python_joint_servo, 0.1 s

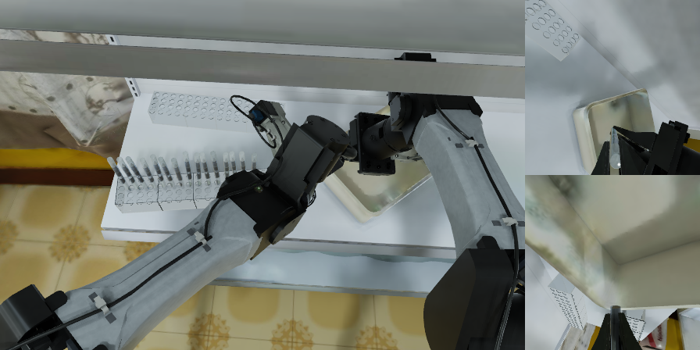R joints 3 123 109 -60 -18 89, 478 -158 115, 24 32 -91, -96 -6 -28, 9. L joints -40 110 87 -13 -17 -70, 450 -86 184, 77 -27 -57, 28 -66 69, 9. Camera 120 -18 711, 46 3 -89, 6 -100 0
right.servo_j([0.046, 2.153, 1.909, -1.052, -0.315, 1.548])
right.gripper.move(0.009)
left.servo_j([-0.701, 1.925, 1.515, -0.234, -0.294, -1.228])
left.gripper.move(0.009)

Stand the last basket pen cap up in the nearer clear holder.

right.gripper.move(0.004)
left.gripper.move(0.001)
